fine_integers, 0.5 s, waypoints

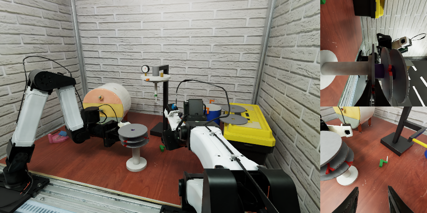R 209 -189 143, 67 55 -50, 65 -76 2, 47. L 216 -5 118, -18 -98 0, 0 0 100, 4. Camera -350 -300 462, 92 24 -32, 25 -97 0
20916,-18857,14298,-23093,-8620,-13466,4721,21554,-479,11794,15633,-1461,-1458,384

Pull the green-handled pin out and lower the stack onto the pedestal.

17402,-17029,17994,-22267,-9773,-12924,4788,21745,-477,11699,15700,-1223,-1437,0
